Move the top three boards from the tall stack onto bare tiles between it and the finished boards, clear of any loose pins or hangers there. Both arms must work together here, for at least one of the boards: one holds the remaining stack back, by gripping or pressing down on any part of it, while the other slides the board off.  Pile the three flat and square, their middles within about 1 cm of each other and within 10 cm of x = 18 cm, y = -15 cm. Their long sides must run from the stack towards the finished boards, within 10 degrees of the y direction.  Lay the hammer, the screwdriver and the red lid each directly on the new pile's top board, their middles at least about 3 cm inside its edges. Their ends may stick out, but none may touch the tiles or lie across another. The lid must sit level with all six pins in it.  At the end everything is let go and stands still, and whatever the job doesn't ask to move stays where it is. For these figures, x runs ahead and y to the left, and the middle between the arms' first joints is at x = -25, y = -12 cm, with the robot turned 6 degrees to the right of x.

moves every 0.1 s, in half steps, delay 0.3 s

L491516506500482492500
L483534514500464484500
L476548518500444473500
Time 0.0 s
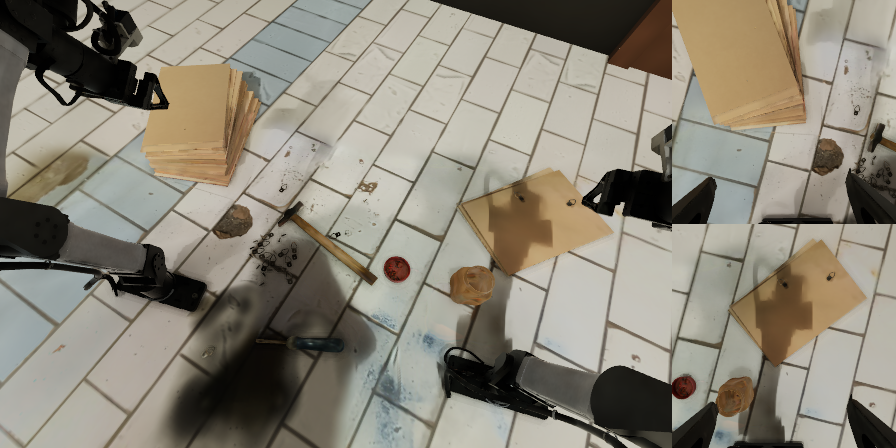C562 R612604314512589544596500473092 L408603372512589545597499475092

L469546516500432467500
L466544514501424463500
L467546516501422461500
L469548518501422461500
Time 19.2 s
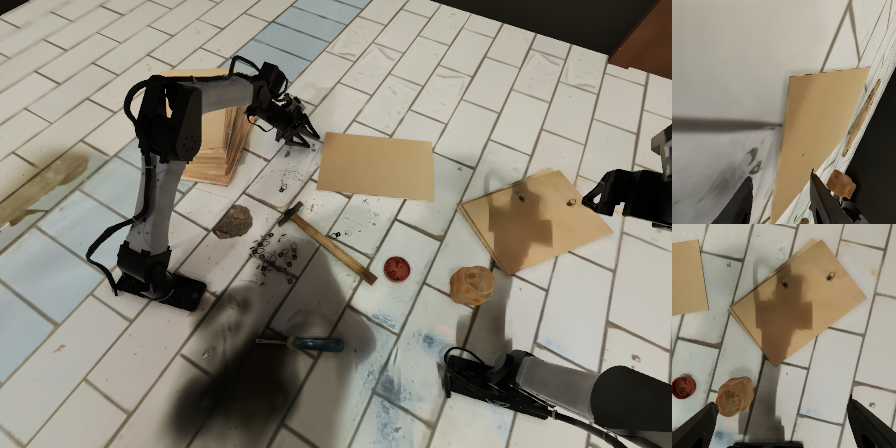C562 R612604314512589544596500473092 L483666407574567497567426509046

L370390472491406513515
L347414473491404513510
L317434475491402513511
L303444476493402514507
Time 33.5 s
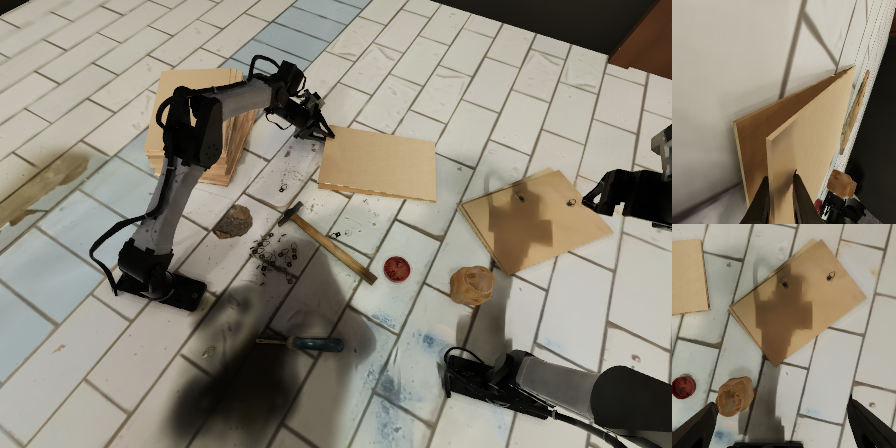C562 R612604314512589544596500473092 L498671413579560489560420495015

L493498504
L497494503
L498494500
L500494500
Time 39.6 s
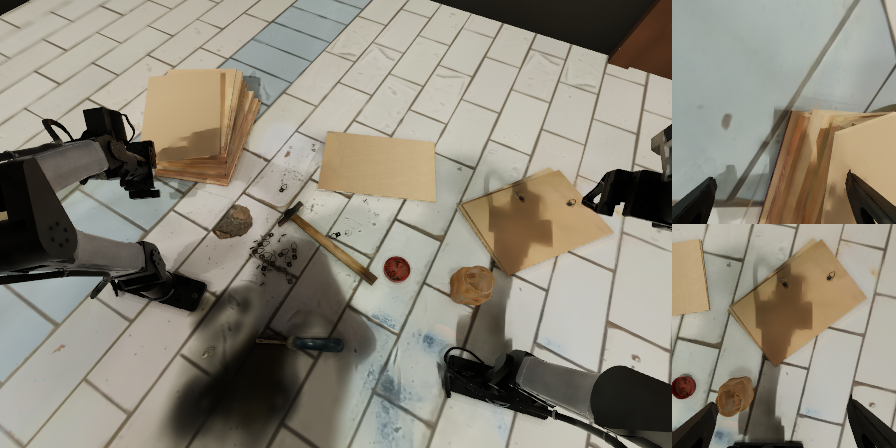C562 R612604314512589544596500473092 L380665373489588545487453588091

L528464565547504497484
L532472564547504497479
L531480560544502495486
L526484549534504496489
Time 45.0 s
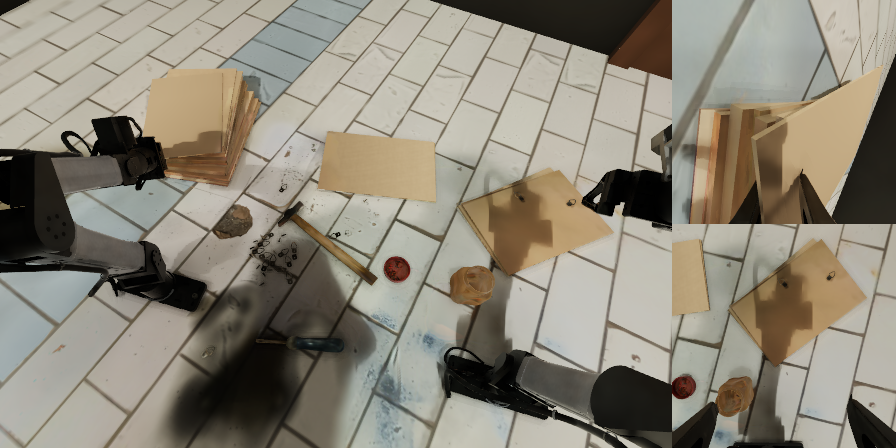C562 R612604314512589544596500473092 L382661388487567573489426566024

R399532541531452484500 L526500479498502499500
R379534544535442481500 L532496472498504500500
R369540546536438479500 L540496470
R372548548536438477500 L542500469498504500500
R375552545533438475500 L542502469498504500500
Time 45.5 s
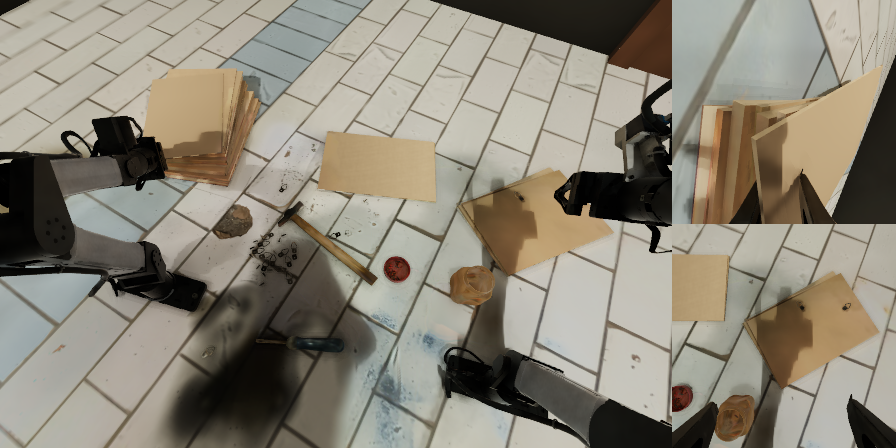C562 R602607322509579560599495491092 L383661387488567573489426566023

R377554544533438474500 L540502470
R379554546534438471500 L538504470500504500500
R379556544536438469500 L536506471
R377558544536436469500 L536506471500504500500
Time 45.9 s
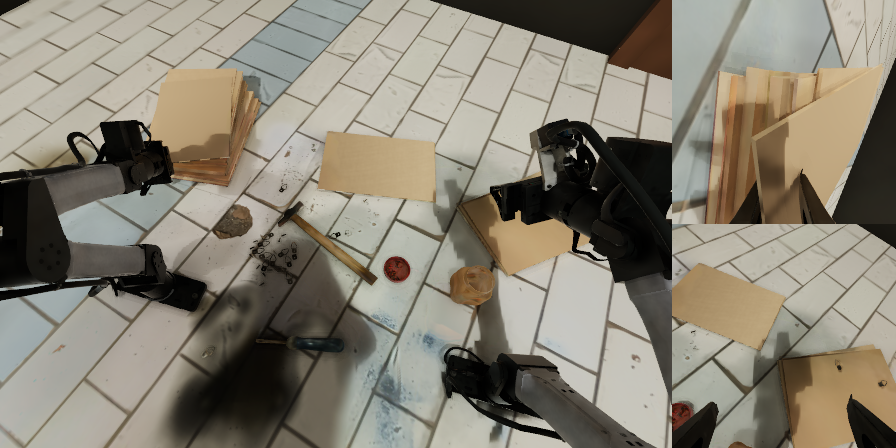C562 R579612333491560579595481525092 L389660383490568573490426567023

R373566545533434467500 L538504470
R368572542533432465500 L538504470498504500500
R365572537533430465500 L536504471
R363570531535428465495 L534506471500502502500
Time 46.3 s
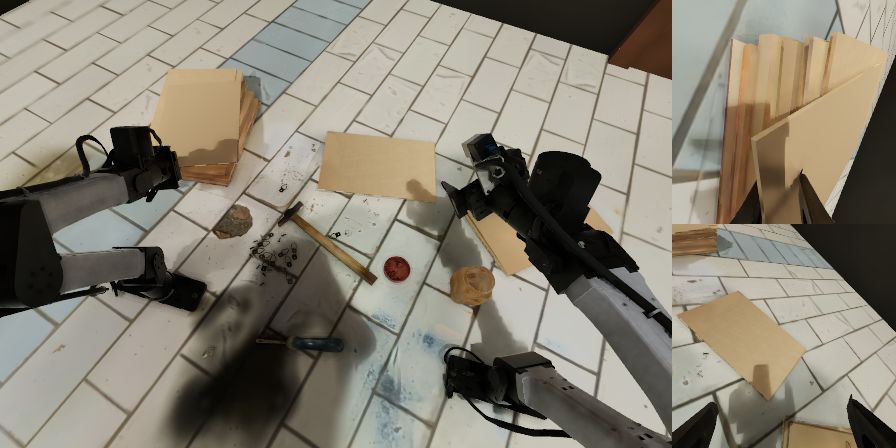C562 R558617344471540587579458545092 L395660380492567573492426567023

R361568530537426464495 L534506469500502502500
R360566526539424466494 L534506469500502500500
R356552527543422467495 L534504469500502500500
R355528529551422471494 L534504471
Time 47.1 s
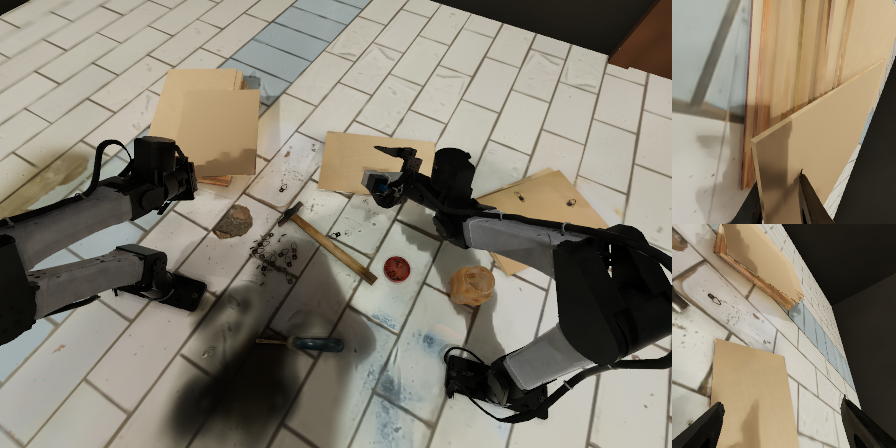C562 R516638361426525562519419556082 L408660372495568573497426568023

R358530508558418476494 L532504472501500498500
R360530507559420481494 L529504474501500498500
R362532507560420483494 L525502477
R378538505549436490494 L515502484
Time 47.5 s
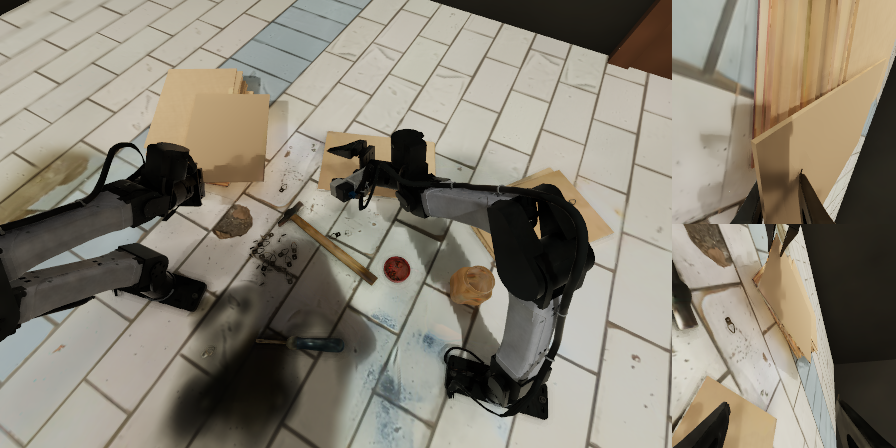C562 R493645367410527535487409539073 L414660368497568573500426568023

R395538507543452498494 L506500490
R417540504528472504494 L502500493
R434542506517484504494 L501500496
R459528500507490502494 L501500496
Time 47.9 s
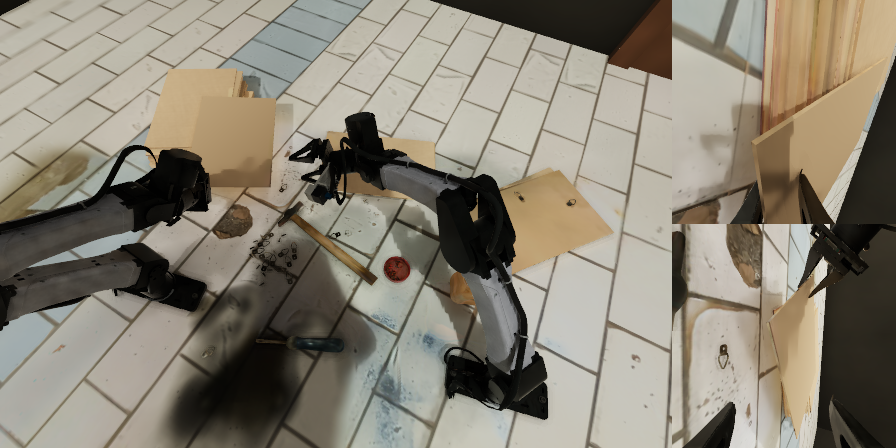C562 R472654370406533509467406511065 L417660365498568573501427568023

R477514497502494501494 L501500496
R489500498500496502494 L501500496
R491498498500496502495
R493502498
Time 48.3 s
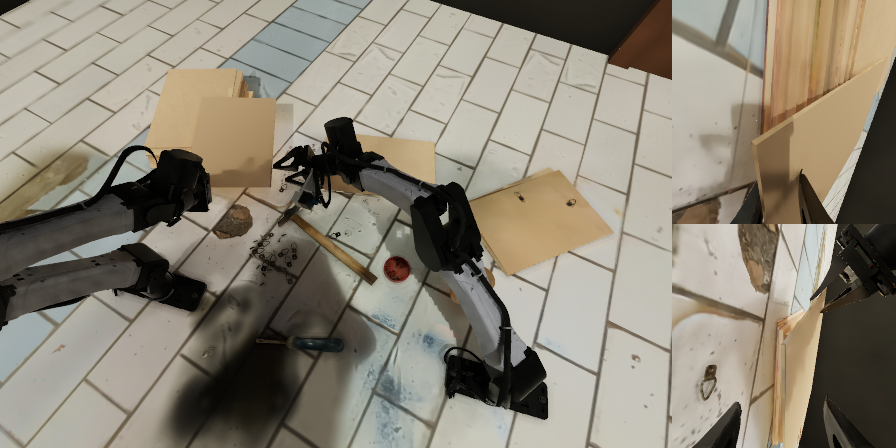C562 R463660371406533504467405499057 L418660365498568574500426568023

R493506496
R495508495
R496506493
R496502493
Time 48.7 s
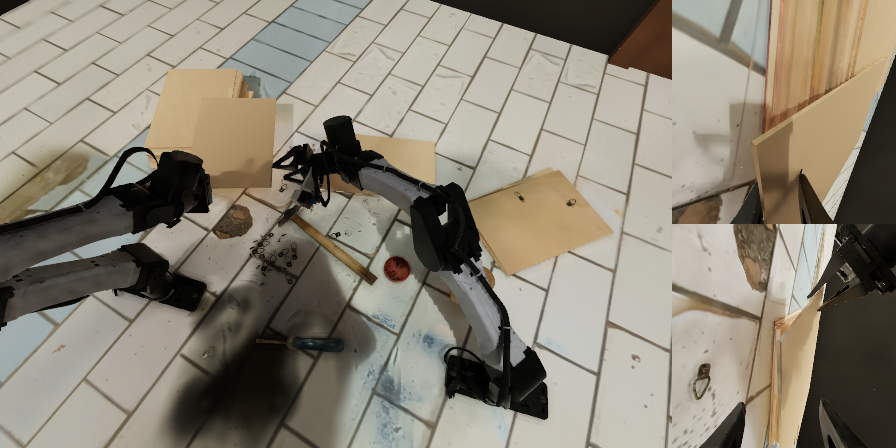C562 R462659372405532504468405498051 L418660365498568574500426568022

R497498495
R497498497
hold
hold
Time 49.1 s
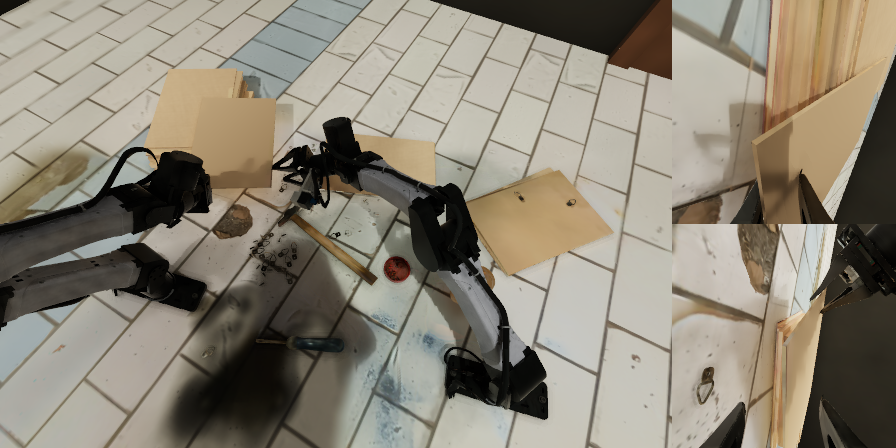C562 R462660371405532503468405499051 L418660365498568574500426568022

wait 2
R489502498 L498500500500500500506
R476502495
R467504492498502500495
R463506491498504499495
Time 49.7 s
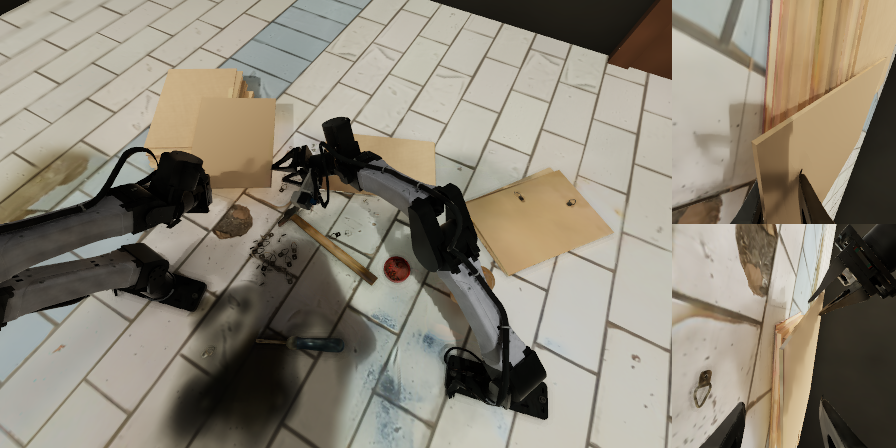C562 R462660371405532502468405498051 L418660365498567574500426567022

R470504497498508499492
R479502505498510499492
R490500511498510499492
R499500515500508498492
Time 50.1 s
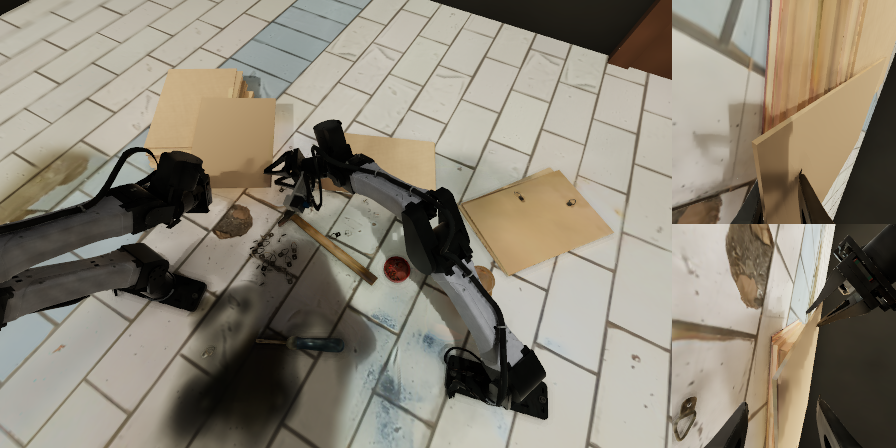C562 R455660368405531499469405498045 L418660365498567574499426567022

R501502514500508498492
R503502514500508498492
R503504512500508498494
R503504512500508498500
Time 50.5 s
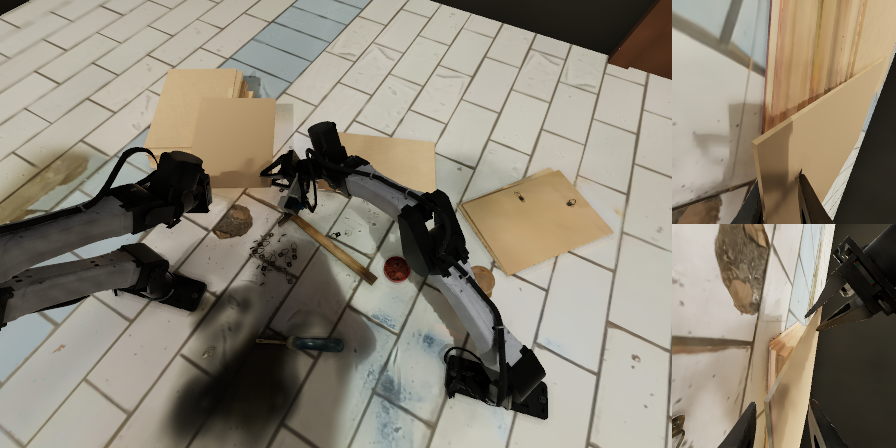C562 R454660367405531500469405499034 L418660365498567574499426567022

R502502510
R504502507
R503502503
R502502501500500500495 L502500500500502500540
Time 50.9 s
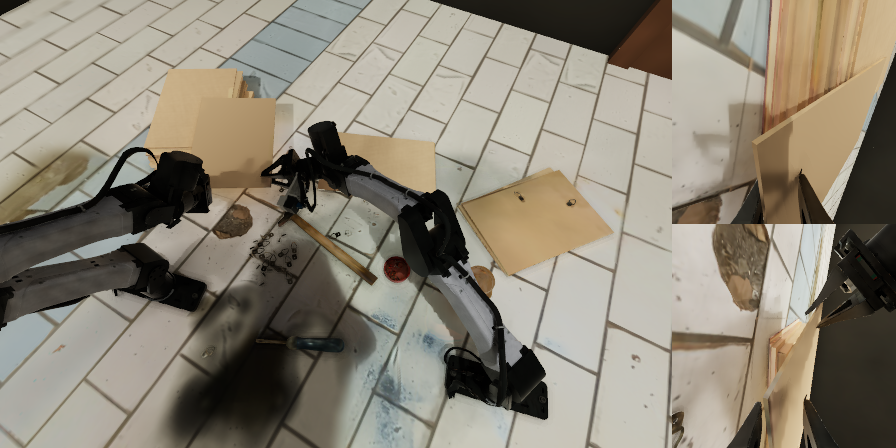C562 R454660368405532502468405499028 L418660365498567574499426567022

R502502500500500500495 L502500500500502500540
R502502500498500500492 L502498501500500500540
R502502500498500500494 L502496501500500500521
R501504498 L500496502500500500511
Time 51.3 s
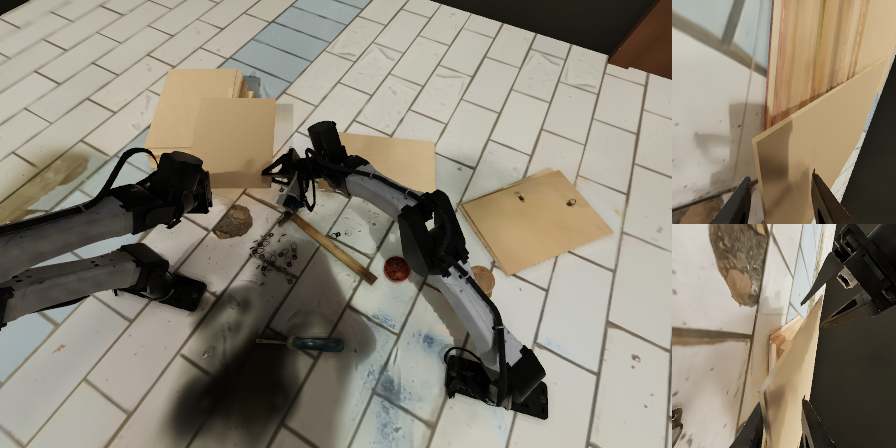C562 R454660369405532504468405499024 L418661364498568574500426568051

R501504498 L501494504
R503504497 L503494503
L503494503
L503482495
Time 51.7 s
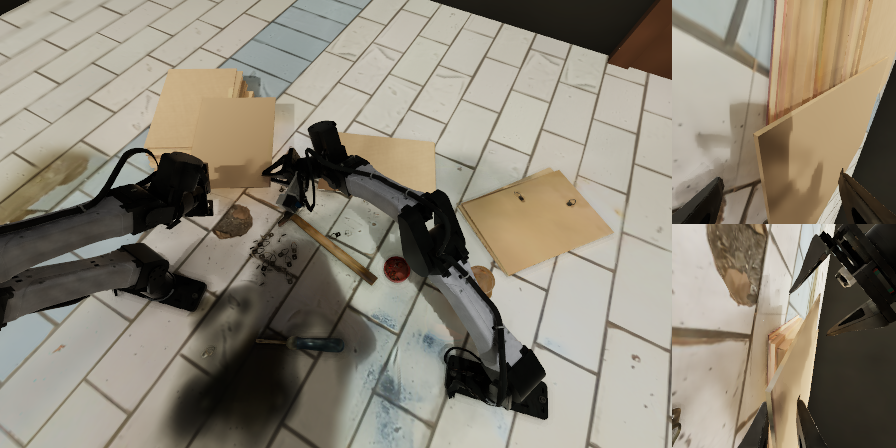C562 R454660369405532504468405500018 L418661364498568573500427568081

R500494500 L503470485
R500492500 L505440486505498497500
R500492500 L507414494511496493500
R500494498 L504386501513496493500
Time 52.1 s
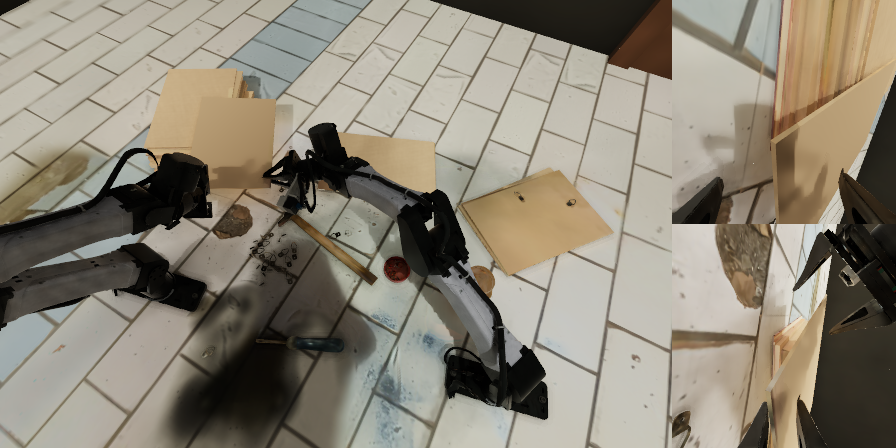C562 R454662369405532503468405501018 L417662362497570571502429570081

R500494500 L503366505513494493500
R500494500 L495348524501494494495
R498494499 L487344538486494493495
R498494499 L453402579478494493492
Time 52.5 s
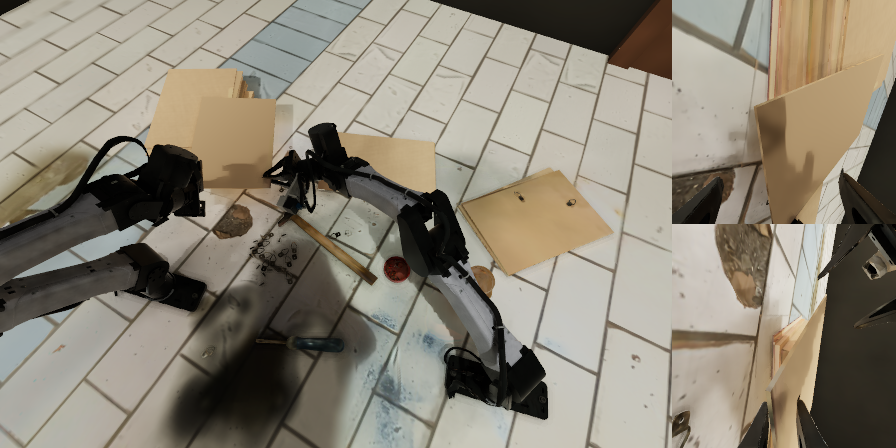C562 R454662369405532503468405500018 L417651359498572570503430572081

R500494500 L432470609474500494492
R500492500 L416522621470506495492
R500494500 L420532627472514494492
R500494500 L420528628476516494492
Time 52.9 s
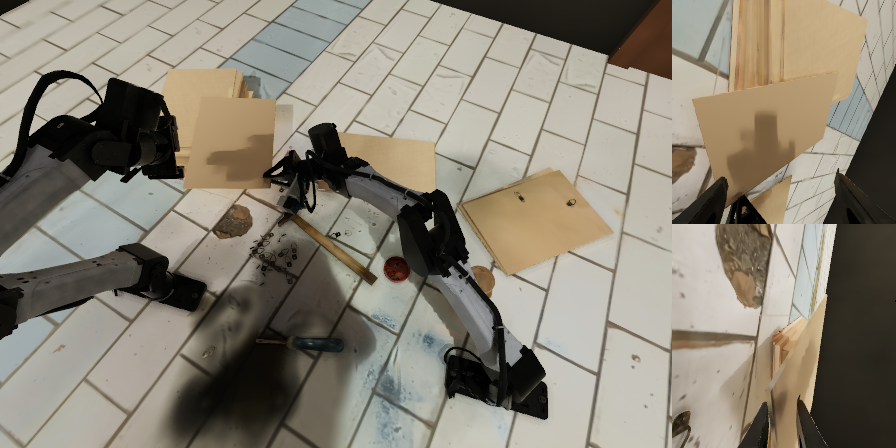C562 R454662369405532503468405500018 L410629367493576564493435576073

R500494500 L415520634480514495492
R498494499 L411522635480510495492
R498494499 L406528632480508495492
R500494500 L428548610485506497492
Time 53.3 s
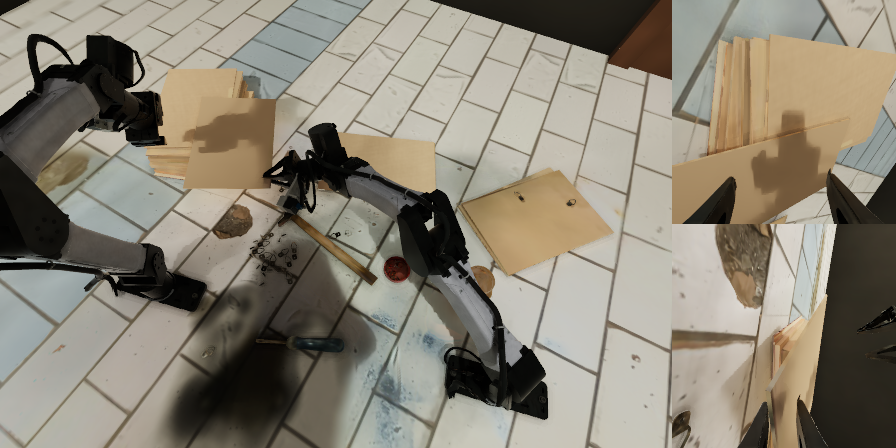C562 R454662369405532503468405500018 L393637389492588547489453587062

R500494502 L451568588491504498492
R500494500 L484576551496504499492
R498494500 L498574533500504500492
R500494500 L501556512502502500492
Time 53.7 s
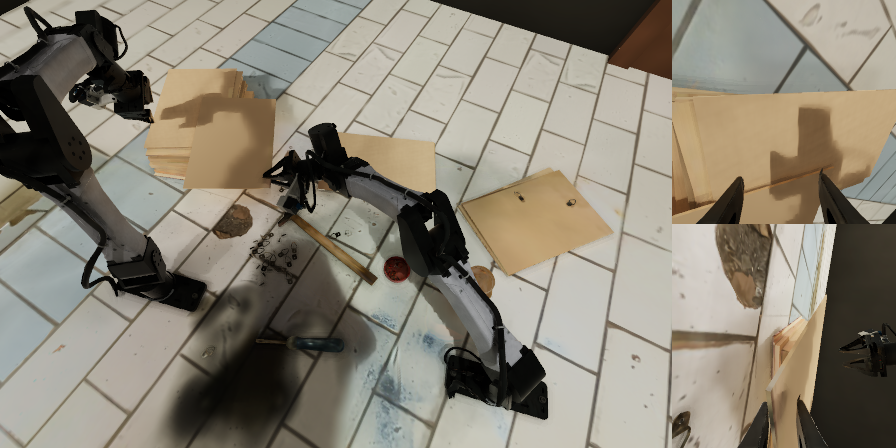C562 R454662369405532503468405500018 L378647410495594533488466593049

R500494500 L502554493496502499492
R500494502 L503552487493502498492
R498494500 L505546486496502499492
R498494500 L504544483496502499492
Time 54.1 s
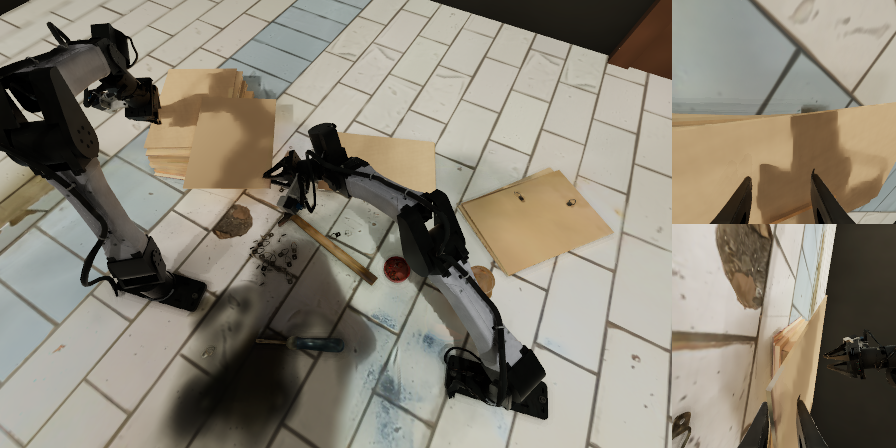C562 R454662369405532503468405501018 L377655415495593536489464593037

R500494500 L505542476496500499494
R500494502 L504532481
R500494502 L504530481493500498500
R498494500 L504530481491500498500
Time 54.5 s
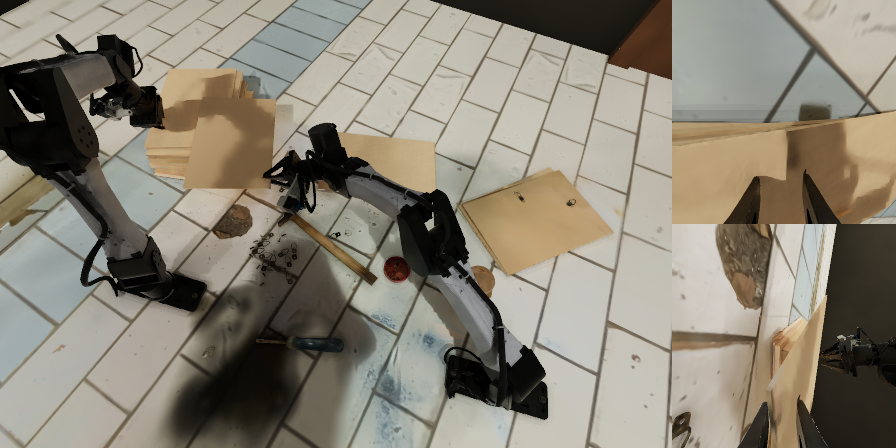C562 R454662369405532503468405501018 L377659414495593536490463592027

R498494500 L504530481491500498500
R500494502 L504530481491502498500
R500496502 L504530481491500498500
R498496500 L504530481491500498500
R498494500 L504530481491500498500
R500496502 L504530481491500498500
R500496502 L504530481491500498500
L504530481491500498500
L504530481491502498500
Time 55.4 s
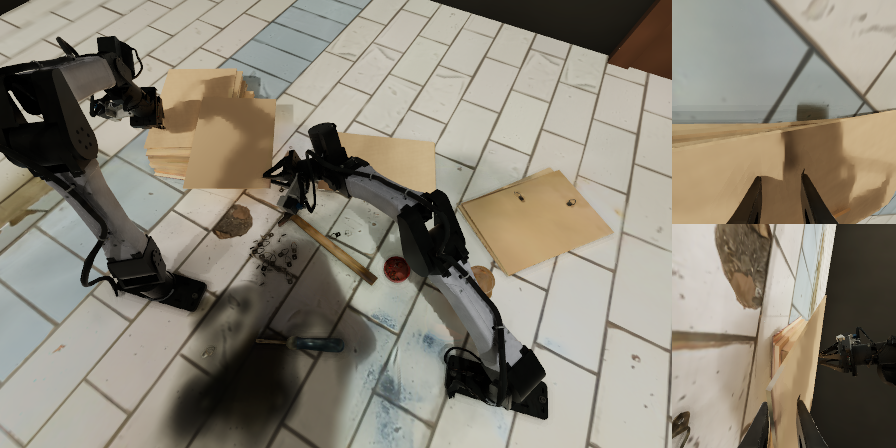C562 R454661369405532503468405500018 L377659414495592538490462592026

R506496499500500500492 L504530481491502498500
R512492497500500500492 L504530481491500498500
R529480493501500504493 L504530481491500498500
R548472486499500506500 L504530481491500498500
R568464482496502509494 L504530481491500498500
R580460481494504510494 L504530481491500498500
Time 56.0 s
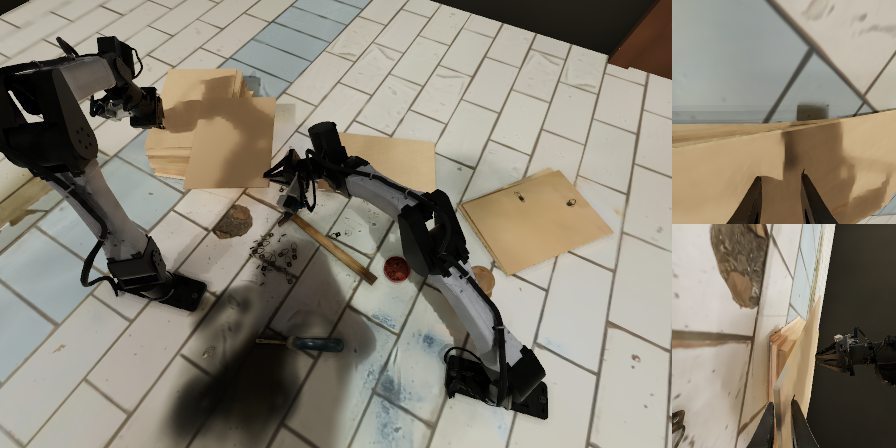C562 R454660369405531503469405499009 L377659414495592538490462592026

R583464476492506508500 L504530481491500498500
R581472470489508507500 L504530481491500498500
R582486466490510502500 L504530481491500498500
R581488462492512500500 L504530481491500498500
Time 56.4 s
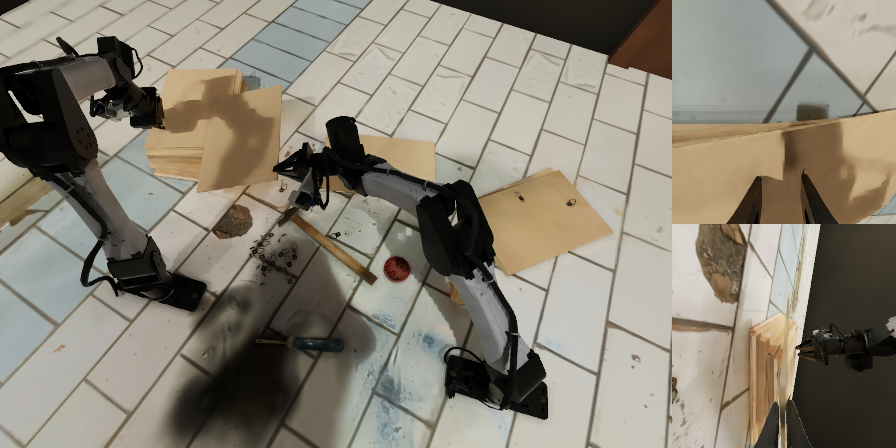C562 R463649366403523505476403496004 L377659414495592538490462592026

R561488481494530499498 L504530481491500498500
R542488502496548499498 L504530481491500498500
R532496523493566496498 L503510485491500498500
R531506534488576495498 L502490491491500498500
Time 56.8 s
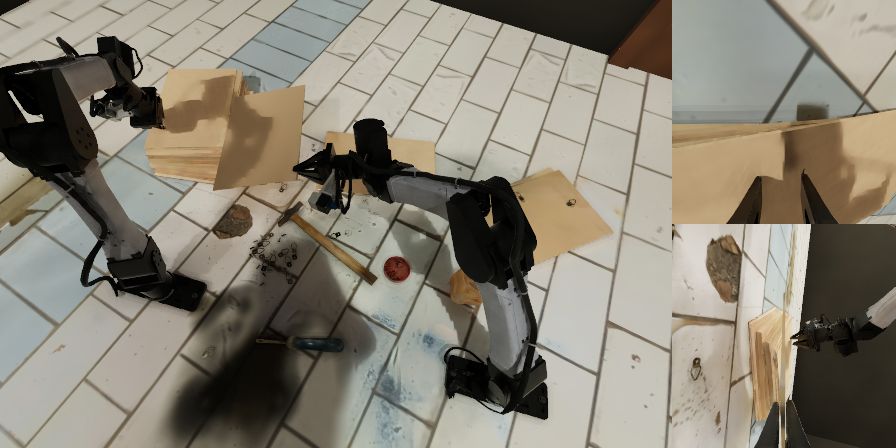C562 R476643362403521510479402501004 L377659414495592538490462592026

R528510539488582495498 L503448487493502498505
R533510541490586494498 L503408489500502500505
R539510544492590494498 L513376485510524506510
R546508544494592493498 L524354473517544510507
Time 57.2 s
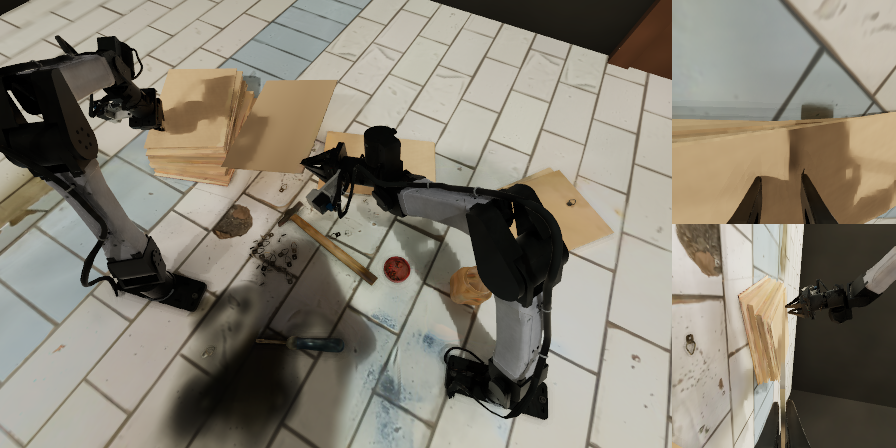C562 R480638363409520535481402507004 L378658411496594533489467594026

R552510545494592493498 L534374471525570517505
R557514542492592492498 L539406474528586520500
R558512544494592493498 L543450467520596522500
R554496545499594494498 L550482459514600523500
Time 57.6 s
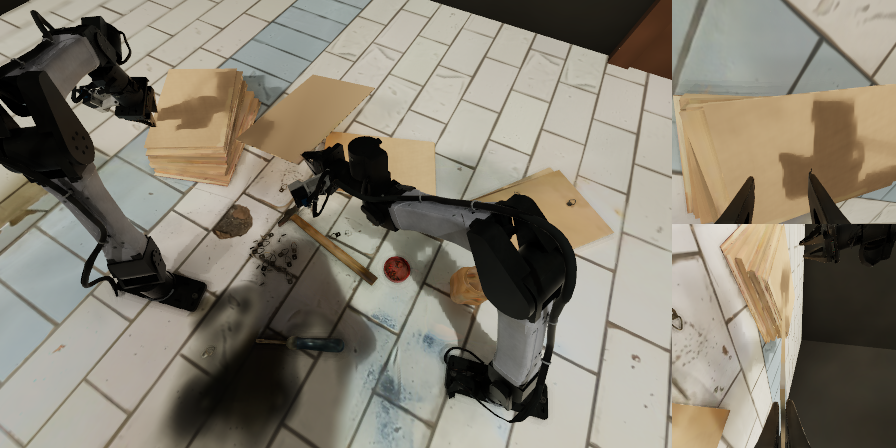C562 R482637368432525569483403518004 L381641405499595532504468595037

R552494545501594496498 L552490459512604524500
R554520543496594493498 L554484458516606523500
R555544538494592491498 L554478458518606524505
R556548534494592491498 L557480455518606522505
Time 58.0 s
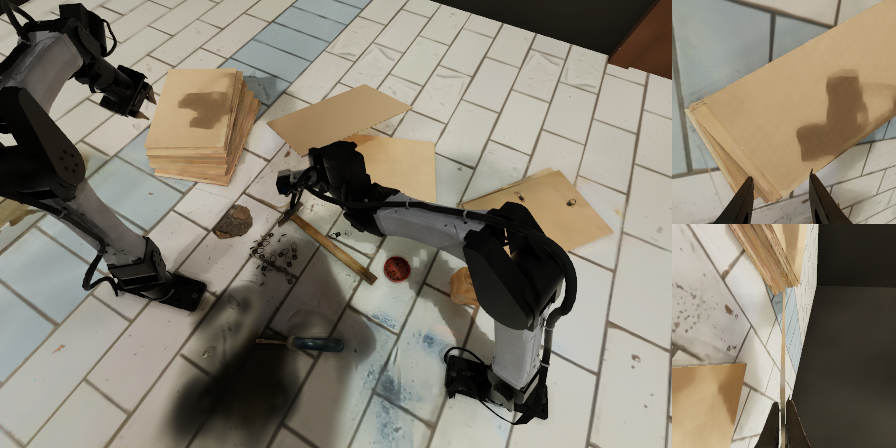C562 R486635371460530587488405528004 L385636400505592538543464583037

R547550526501578494498 L557482455516608523500
R540552519505566497498 L555484456516608523500
R531548509507544496498 L553484456518608522500
R524542505507530496498 L553482456520606522500
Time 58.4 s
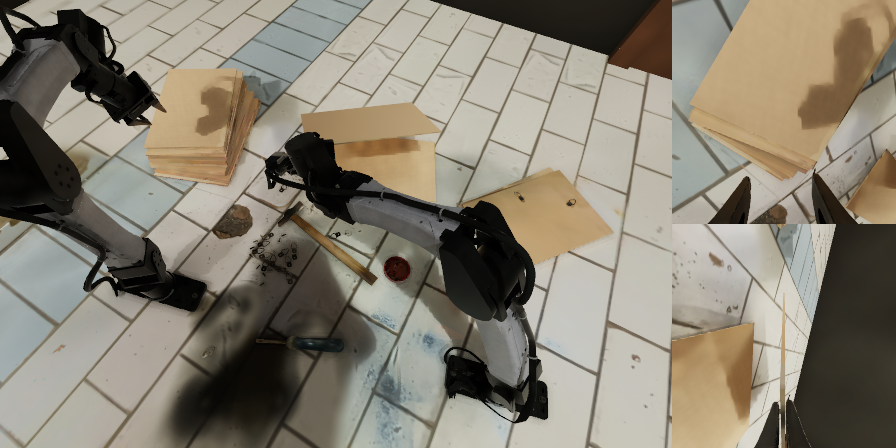C562 R491637376498538592495408538004 L393634394515591538580466549041

R516532500504518493498 L553482456522606521505
R510530500504514491498 L553482456522606521505
R508532500502510489498 L553484454519606520500
R508536498501510487498 L551484457519606520500
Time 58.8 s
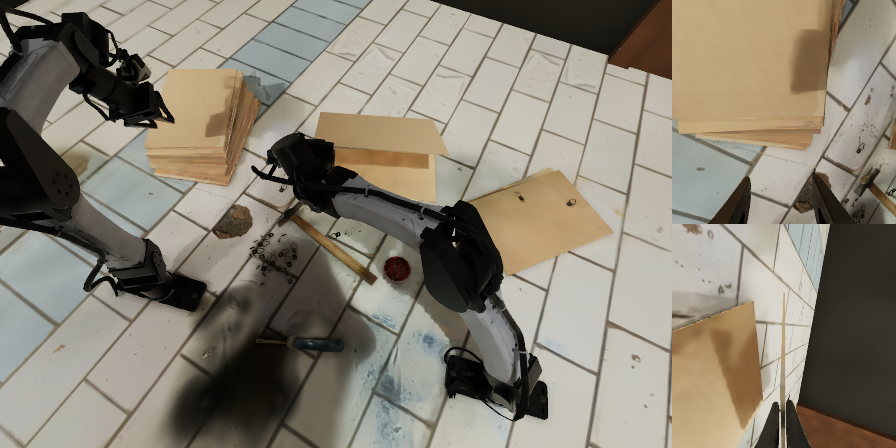C562 R494640378515537592504407537004 L400633387524592531597474501043

R508534498500508490498 L550480459521606520500
R506520499501506494498 L549474463525606519500
R504504499 L544470469527600516500
L539468474527592516500
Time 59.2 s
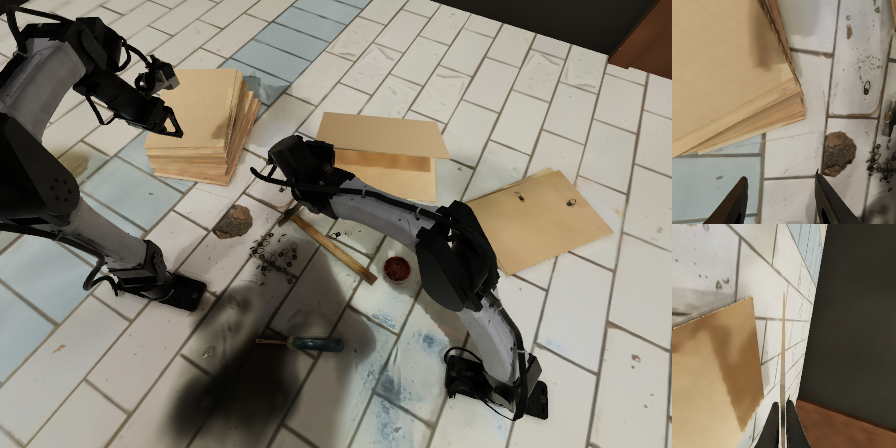C562 R495643378519536591503407536004 L409633377529594518583484447046

L523472486523564511500
L511476495518538506500
L502480501513518503500
L502480501511510502500
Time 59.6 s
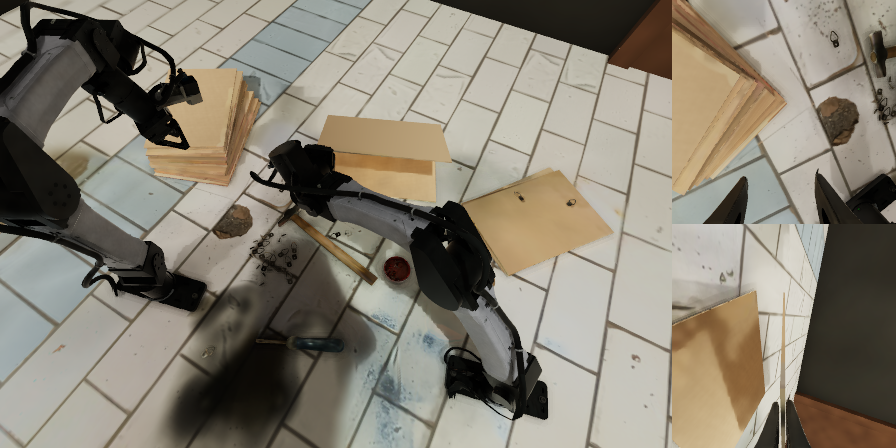C562 R496644378521535591502406535004 L415632371530595510555491417046

L503480503511506502500
L505480503510504500500
L504484501508502500500
L502490501
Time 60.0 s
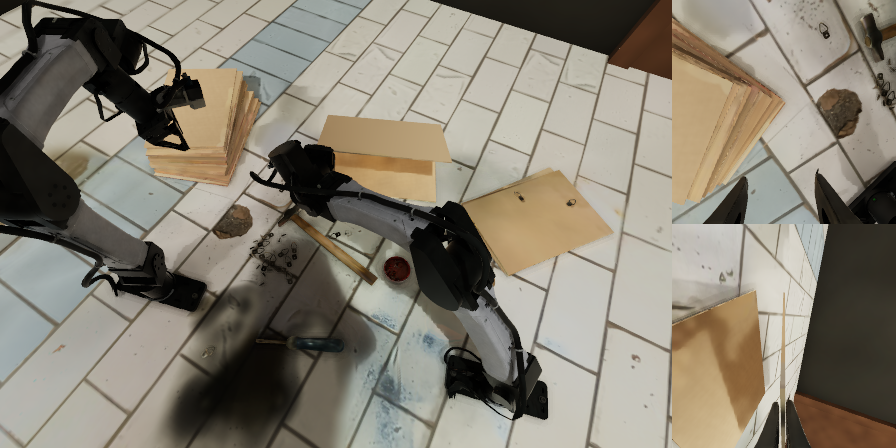C562 R496644378522535591502406535004 L415631371530595510546495411046

L502496501
hold
hold
hold
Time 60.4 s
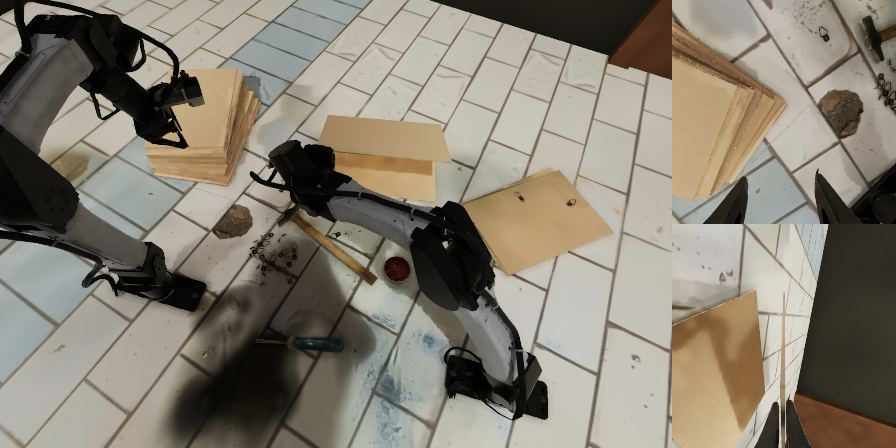C562 R496644378522535591502406535004 L416629371530595513544498410046

hold
R499524496500498500508
R498548492
R503580485495500495500
R509608479489500488500
R512608481489500490500
R514598482489502490500
